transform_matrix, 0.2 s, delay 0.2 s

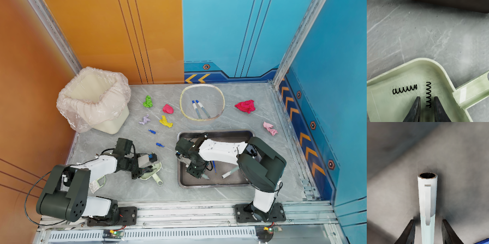R 184 -62 17, -1 -2 -100, 83 -56 0, 33. L 203 165 16, 11 -60 -79, -98 -20 1, 18. Camera -120 -8 912, 55 1 -84, -2 -100 -2
right matrix: 0.563 0.826 -0.006 0.184 0.826 -0.563 -0.017 -0.062 -0.017 0.005 -1.000 0.017; gripper: 0.033
left matrix: 0.167 -0.979 0.115 0.203 -0.777 -0.202 -0.597 0.165 0.607 0.010 -0.794 0.016; gripper: 0.018

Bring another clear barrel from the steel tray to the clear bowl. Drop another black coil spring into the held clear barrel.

right matrix: 0.563 0.826 -0.005 0.184 0.826 -0.563 -0.015 -0.062 -0.016 0.004 -1.000 0.017; gripper: 0.000
left matrix: 0.174 -0.978 0.118 0.204 -0.774 -0.209 -0.598 0.164 0.609 0.013 -0.793 0.016; gripper: 0.000
